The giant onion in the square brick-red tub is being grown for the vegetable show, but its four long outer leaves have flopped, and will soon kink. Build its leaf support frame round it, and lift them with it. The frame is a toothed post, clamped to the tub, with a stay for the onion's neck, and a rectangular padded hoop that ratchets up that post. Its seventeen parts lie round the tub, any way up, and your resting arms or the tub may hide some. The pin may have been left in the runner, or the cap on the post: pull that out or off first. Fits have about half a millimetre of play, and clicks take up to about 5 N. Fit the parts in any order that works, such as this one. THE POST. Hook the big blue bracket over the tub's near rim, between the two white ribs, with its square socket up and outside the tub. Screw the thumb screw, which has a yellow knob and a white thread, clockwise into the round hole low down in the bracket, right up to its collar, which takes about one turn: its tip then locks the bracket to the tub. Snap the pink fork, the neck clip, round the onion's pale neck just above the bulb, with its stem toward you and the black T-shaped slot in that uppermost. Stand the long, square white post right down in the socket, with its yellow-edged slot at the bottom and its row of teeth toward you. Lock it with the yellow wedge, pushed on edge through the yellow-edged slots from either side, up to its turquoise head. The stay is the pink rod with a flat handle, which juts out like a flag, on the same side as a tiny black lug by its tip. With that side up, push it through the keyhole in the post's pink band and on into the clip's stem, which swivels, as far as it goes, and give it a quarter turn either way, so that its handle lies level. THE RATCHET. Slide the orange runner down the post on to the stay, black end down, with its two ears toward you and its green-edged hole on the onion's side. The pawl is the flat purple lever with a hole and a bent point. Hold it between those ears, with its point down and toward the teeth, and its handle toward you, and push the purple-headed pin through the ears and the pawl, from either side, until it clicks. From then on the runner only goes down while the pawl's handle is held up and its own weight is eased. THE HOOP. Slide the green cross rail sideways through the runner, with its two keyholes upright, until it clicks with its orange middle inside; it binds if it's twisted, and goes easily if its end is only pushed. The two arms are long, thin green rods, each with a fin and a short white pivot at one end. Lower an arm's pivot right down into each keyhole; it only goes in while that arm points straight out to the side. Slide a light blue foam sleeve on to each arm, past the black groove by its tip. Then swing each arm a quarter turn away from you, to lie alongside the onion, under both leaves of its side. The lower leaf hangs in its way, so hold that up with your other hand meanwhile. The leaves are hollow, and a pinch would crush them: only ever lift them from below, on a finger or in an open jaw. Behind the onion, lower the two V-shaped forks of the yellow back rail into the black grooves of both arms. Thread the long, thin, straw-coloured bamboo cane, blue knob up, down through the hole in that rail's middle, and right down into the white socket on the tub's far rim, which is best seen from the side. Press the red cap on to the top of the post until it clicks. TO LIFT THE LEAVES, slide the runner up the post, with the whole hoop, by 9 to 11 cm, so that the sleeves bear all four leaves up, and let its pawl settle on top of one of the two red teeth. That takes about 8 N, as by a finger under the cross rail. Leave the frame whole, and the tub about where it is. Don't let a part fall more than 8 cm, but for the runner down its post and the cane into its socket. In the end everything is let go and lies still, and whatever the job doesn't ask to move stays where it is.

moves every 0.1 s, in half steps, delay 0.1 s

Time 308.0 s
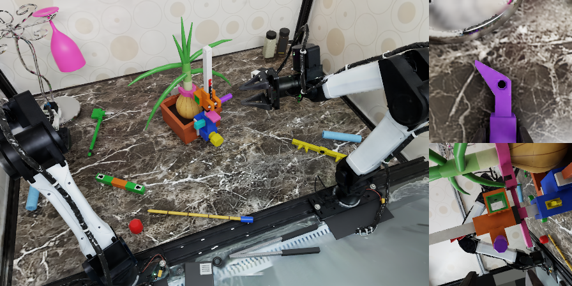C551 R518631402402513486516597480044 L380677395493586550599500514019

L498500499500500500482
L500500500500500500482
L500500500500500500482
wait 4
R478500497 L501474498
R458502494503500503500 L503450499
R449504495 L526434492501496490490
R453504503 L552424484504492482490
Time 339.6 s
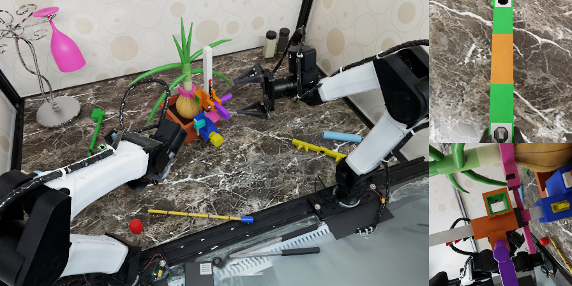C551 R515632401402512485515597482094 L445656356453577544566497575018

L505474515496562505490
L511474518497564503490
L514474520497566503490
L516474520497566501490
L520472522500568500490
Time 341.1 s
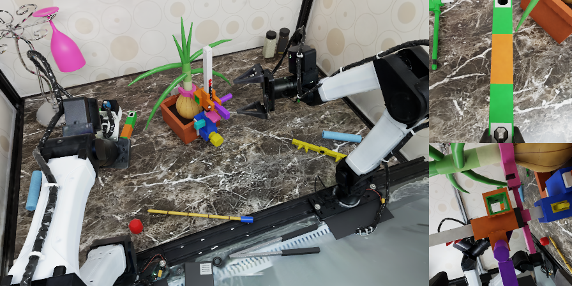C551 R515632401402512485515597482094 L441639359505580560599502490018

L533462526512556496490
L534464529513556494490
L534468529513554494490
L536470531513552494490
L539472533513552494490
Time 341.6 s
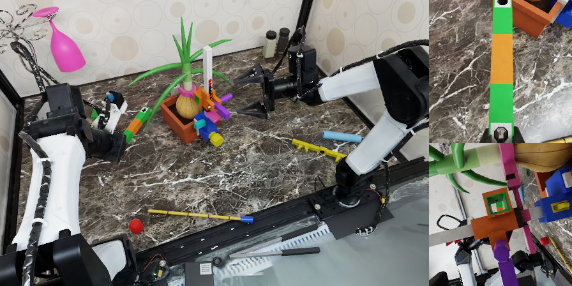C551 R515632401402512485515597482094 L443636362521580556593502464018

L543474536513552492490
L544478539513550492490
L545482541513550492490
L546484539513548492490
L546484539512546489490
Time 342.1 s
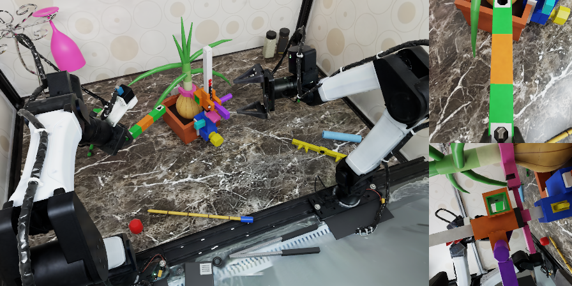C551 R515632401402512485515597482094 L446636368534581548581501442018

L547484535512542489490
L545484535512540489490
L548486534512536489490
L550486534511530487490
L545488528511524487490
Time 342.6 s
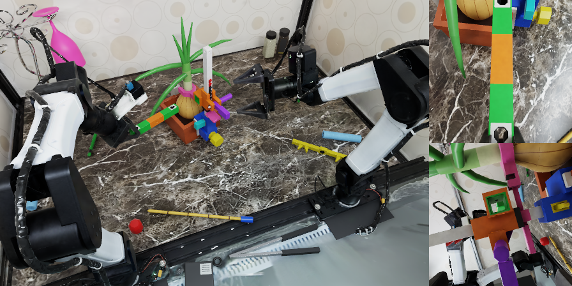C551 R515632401402512485515597482094 L450636373542581541568502427018

L542488525511518487490
L540486525511512487490
L539486528511510487490
L538486530511508487490
L536488531511506487490
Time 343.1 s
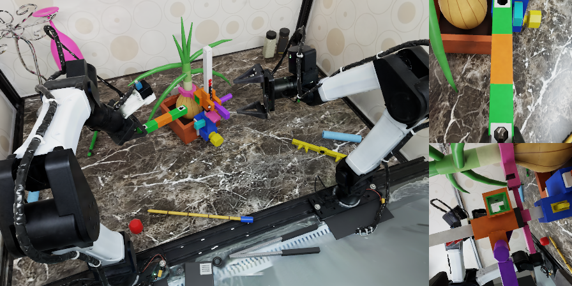C551 R515632401402512485515597482094 L454637374545581539564502423018

L536488531511504487490
L529488527508504488490
L524490523508504488490
L520490522506502487490
L521488520508502488490
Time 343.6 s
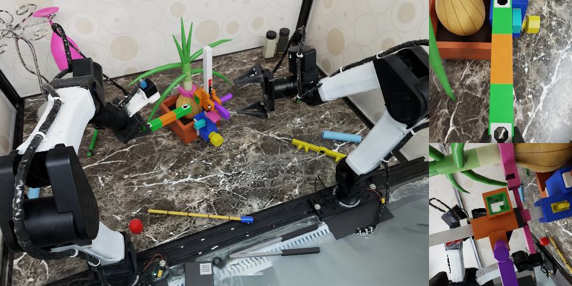C551 R515632401402512485515597482094 L456637376545580539563502423018

L519488519508502488490
L521488518508504490490
L518490515506504489490
L516492510503504491490
L508492507505502493490
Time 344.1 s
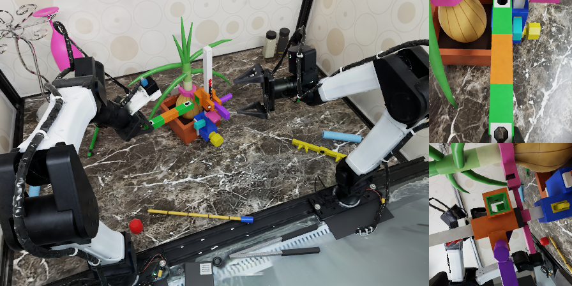C551 R515632401402512485515597482094 L458637378548577541563502422018

L505492504
L502494501
hold
hold
hold
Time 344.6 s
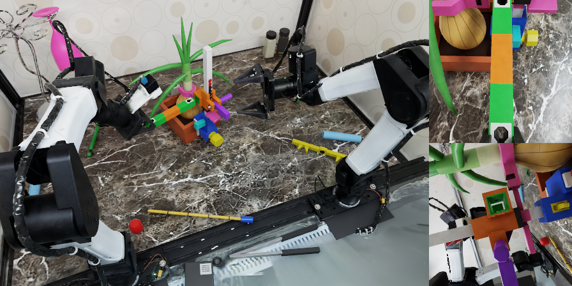C551 R515632401402512485515597482094 L459636378550576541562501422018

L500498500
L504496501501502504490
L508498503
L509496505
L502500505
L496500505
L494502506
L494502506
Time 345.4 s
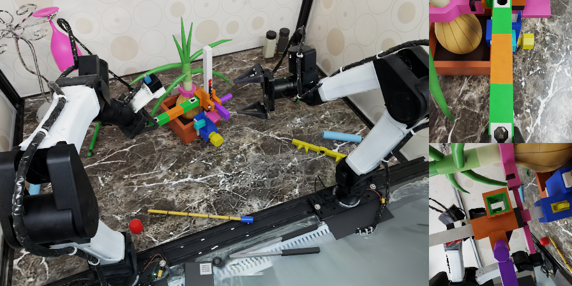C551 R515632401402512485515597482094 L461635379551576541561501421018

L494502506
L494502506
L494502504
L495504502
L497504501
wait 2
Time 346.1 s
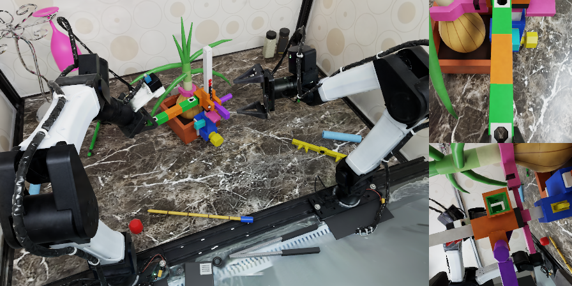C551 R515632401402512485515597482094 L460635379549577542562503421018

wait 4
L501498503
L502498505
L506498506
L507500505
L509500505
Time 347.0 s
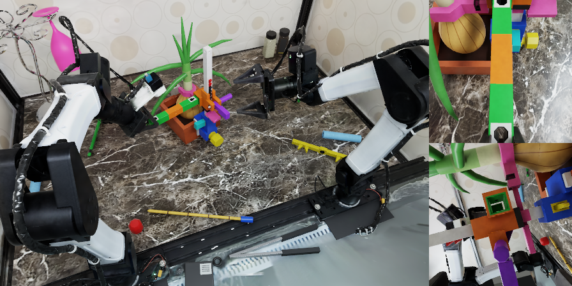C551 R515632401402512485515597482094 L461635380549577541561503421018

L508500507
L511498510
L513498511
L513498511
L513498511
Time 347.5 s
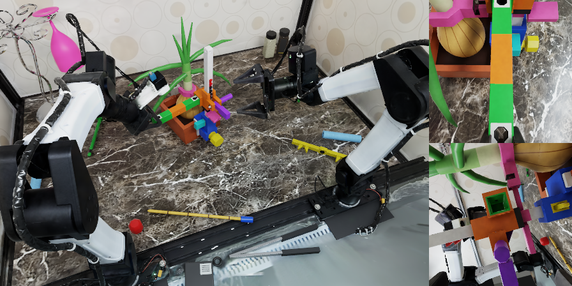C551 R515632401402512485515597482094 L463635381549577541562503421018

L513498511
L513498511
L513498511
L513498511
L513498511
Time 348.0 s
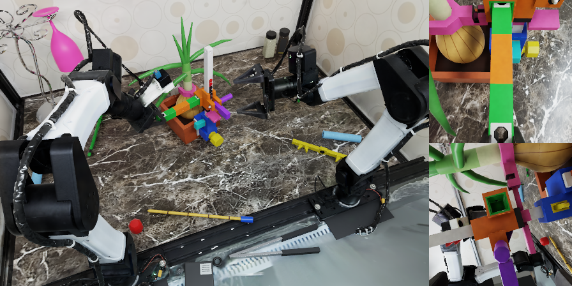C551 R515632401402512485515597482094 L465635383549577541562503421018

L515498512
L516498514
L516498514
L518498515
L518498515
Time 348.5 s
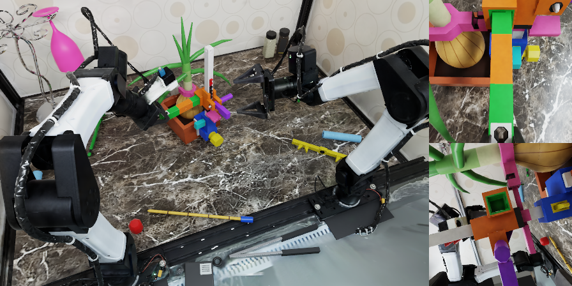C551 R515632401402512485515597482094 L467635385548577541562503422018

L516498514
L518498515
L518498515
L516498514
L516498514
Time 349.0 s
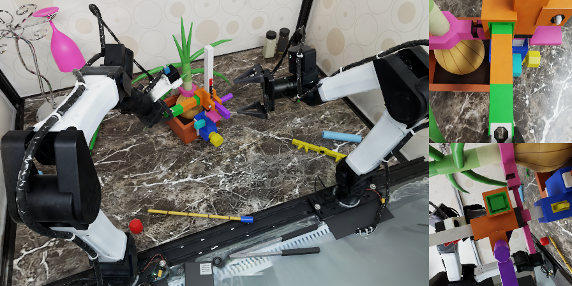C551 R515632401402512485515597482094 L470635387548578541562502422018

L518498515
L518498515
L520500515
L520498515
L518498515
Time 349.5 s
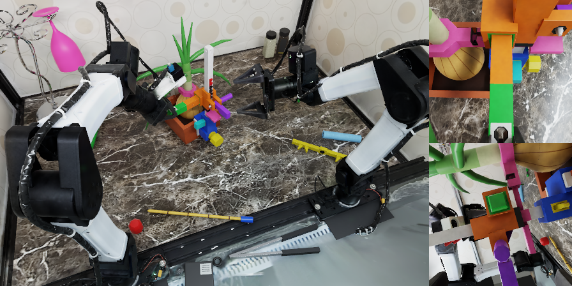C551 R515632401402512485515597482094 L472635389548578541562502422018

L520498515
L520500515
L519498517
L519498517
L521498518
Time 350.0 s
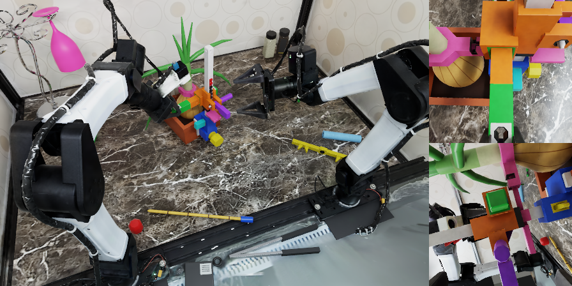C551 R515632401402512485515597482094 L475635391548578540562502422018

L520498515
L520498515
L520498515
L520498515
L520498515
